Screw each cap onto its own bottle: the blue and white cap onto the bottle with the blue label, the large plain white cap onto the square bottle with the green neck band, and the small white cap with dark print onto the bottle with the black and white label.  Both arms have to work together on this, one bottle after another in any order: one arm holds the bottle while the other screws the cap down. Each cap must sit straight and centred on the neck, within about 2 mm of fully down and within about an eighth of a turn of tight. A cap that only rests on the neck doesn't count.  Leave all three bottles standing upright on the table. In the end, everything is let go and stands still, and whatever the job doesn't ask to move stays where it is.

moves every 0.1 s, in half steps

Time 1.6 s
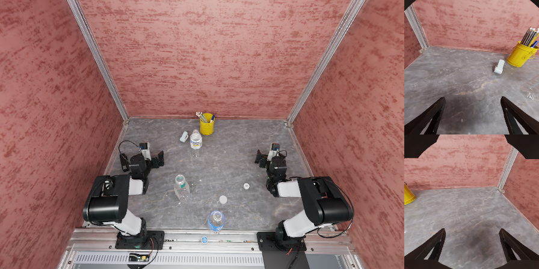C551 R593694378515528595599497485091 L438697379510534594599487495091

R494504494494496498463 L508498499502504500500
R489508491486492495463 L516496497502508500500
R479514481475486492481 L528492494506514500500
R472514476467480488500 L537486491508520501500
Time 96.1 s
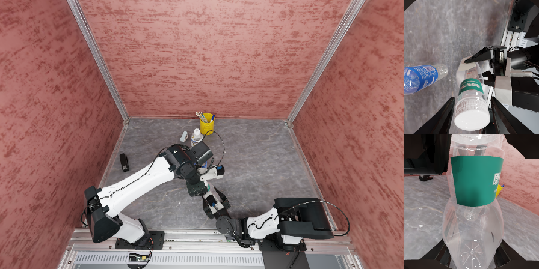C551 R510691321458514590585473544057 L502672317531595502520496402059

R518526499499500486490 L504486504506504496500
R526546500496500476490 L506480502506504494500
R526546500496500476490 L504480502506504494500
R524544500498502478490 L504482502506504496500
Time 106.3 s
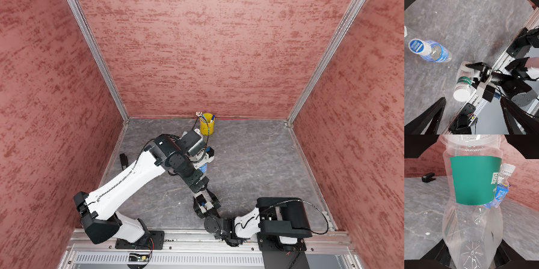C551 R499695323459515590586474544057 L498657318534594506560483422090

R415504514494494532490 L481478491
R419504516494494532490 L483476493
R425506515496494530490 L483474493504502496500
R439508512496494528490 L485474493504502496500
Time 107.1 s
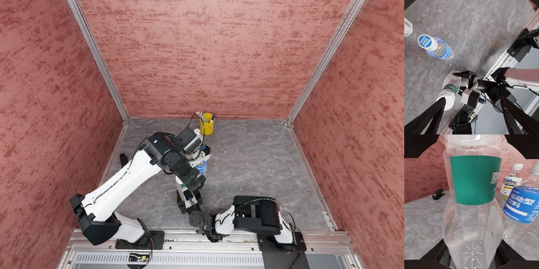C551 R481695327456507589589495545057 L495655318534594507562483424090

R480518501497494512490 L487476493506504494500
R486526501497494508490 L487476493506502494500
R492532501498494504490 L485476493508502493500
R492534501498496504490 L485476491508502493500
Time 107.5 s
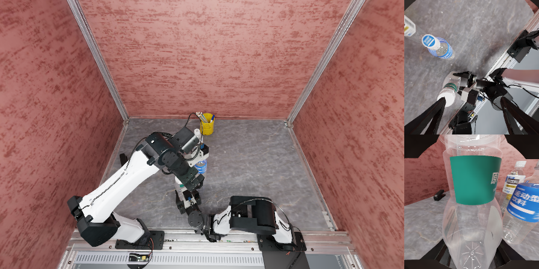C551 R479696328455506589589497545057 L494654319535593508563483424090

R492530501498496504490 L485478493508502493500
R492522499498496504490 L489484493506502496500
R494514498498496504490 L491488493504504498500
R494512500498496504490 L493490492
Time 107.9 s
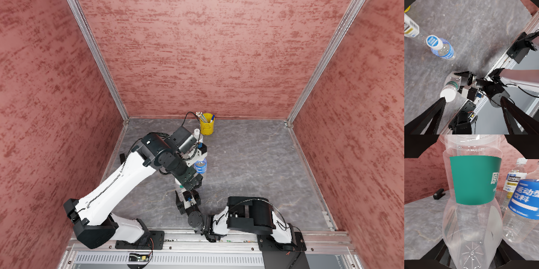C551 R479698328455506589589497545057 L493652319536593509563483424090

R494514500498496504490 L493490492
R494514498498496504490 L493490492
R496512498 L493490492
R496508500 L496492494
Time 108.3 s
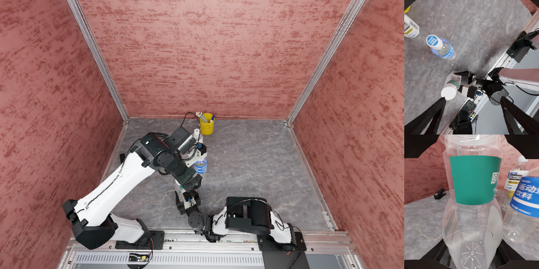C551 R479700328454506589589499546057 L492652318536593510563483424090

R498504500 L498494496
R500504500
hold
hold
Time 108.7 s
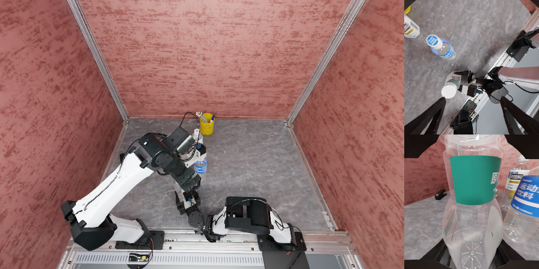C551 R479700328454506588589500547057 L492651318537592510562484423090

hold
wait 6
R500502500500500498535 L494498502502496498500
R500502500500500498535 L488494505504494496500
R507494485500500498529 L482492505506492494500
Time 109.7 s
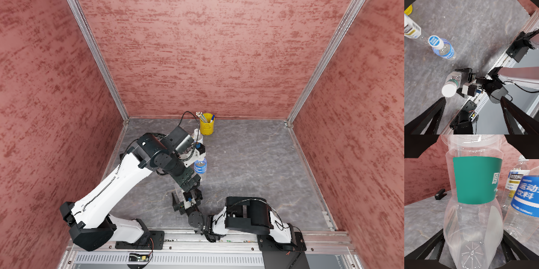C551 R479700328454506588589500547090 L491650318538592511562484424090

R514486471 L480494505506490494500
R527476452 L484500505504492496500
R534464441 L488506505502494496500
R532448442 L492508507502494498500
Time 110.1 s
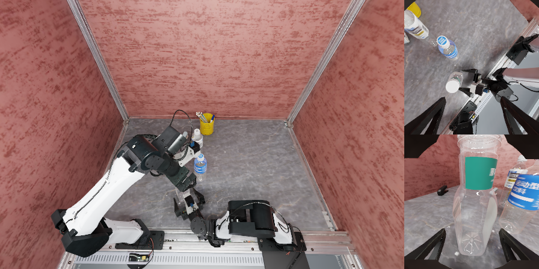C551 R481700321452507587587497549090 L488649318540590515564484425090

R529450456501504508500 L494508506
R528462472500506504500 L496506506
R526472478500506502500 L494506506502496498500
R524474478500506502500 L494506506502494498500
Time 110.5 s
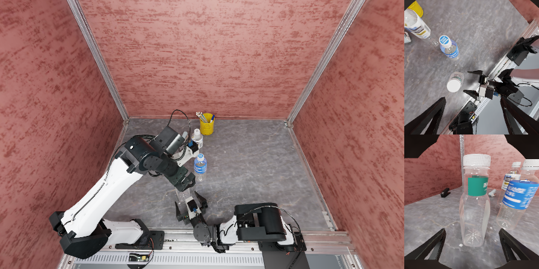C551 R484696316452507587587498548090 L487648318541590516565484426091

R521472478 L494506504
R519472479 L496506506
R519472483 L496508506502496498500
R521474482 L496510506
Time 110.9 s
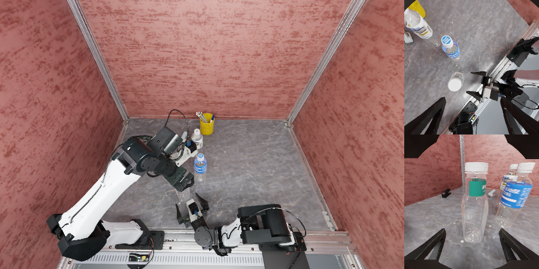C551 R485694313452506588588499548090 L486648318541589518566484427091

R521476482 L496508506
R517478487 L498506506
R515480491 L500508506
R514482495 L502508504
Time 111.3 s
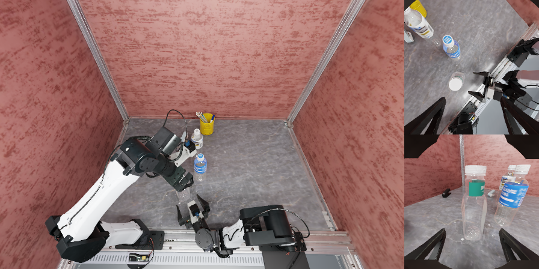C551 R486694312452506588588499548090 L485648318542589518566484427091

R512482495 L502508504
R510482495 L502508506
R510480495 L500506504
R508482495 L500504504
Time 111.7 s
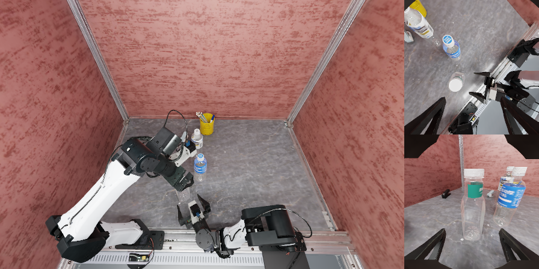C551 R487692312453506588588499547090 L486649319542589518567484427091

R506490498
hold
R502504500
hold
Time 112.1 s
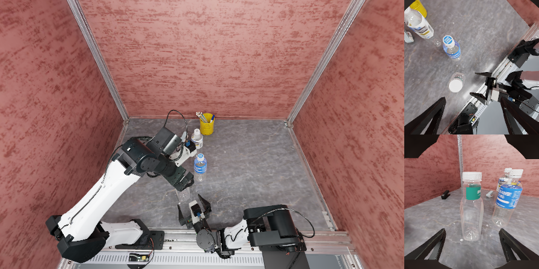C551 R488691311454506589589500546090 L486649319542589519567484427091

hold
hold
hold
hold
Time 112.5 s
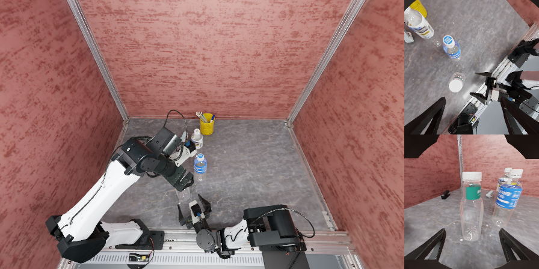C551 R488691311454506589589500546090 L486649319542589519567484427091

hold
hold
hold
hold
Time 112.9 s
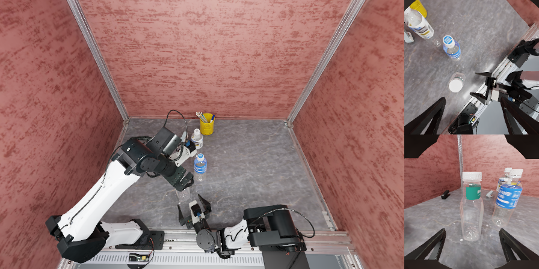C551 R488691311454506589589500546090 L486649319542589519567484427091

hold
hold
hold
hold
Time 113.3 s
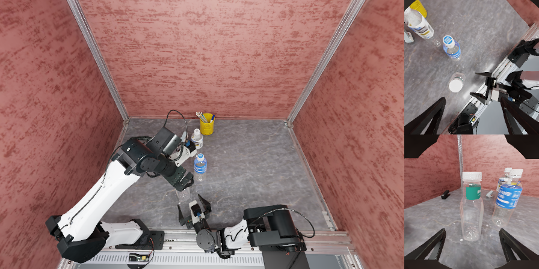C551 R488691311454506589589500546090 L486649319542589519567484427091

done
